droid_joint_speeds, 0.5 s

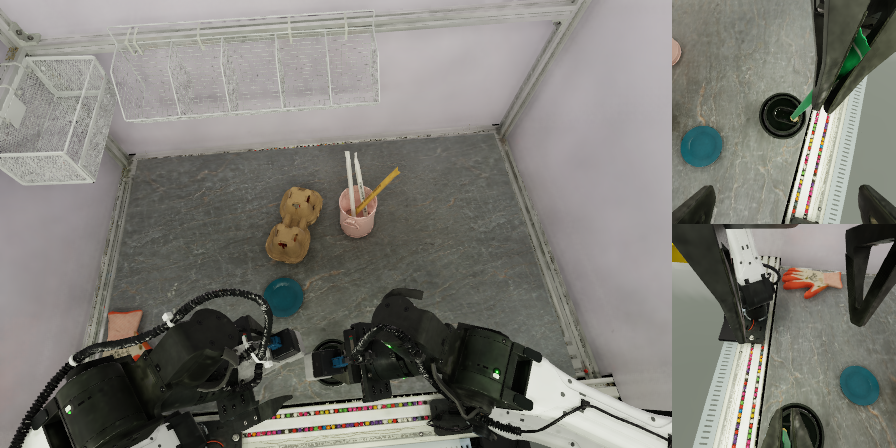R joints 61 64 70 -45 -25 -22, 96 6 306, -2 83 -56, 100 5 3, 6. L joints -56 63 86 -78 13 13, 105 81 313, 11 -58 -80, -96 -27 6, 90. Camera 54 -17 895, 43 -2 -90, -9 -100 -2

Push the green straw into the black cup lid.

[0.00, -0.13, 0.00, -0.01, 0.01, -0.01, 0.95, 0.02, 0.00, 0.00, 0.00, 0.01, 0.02, 0.02]
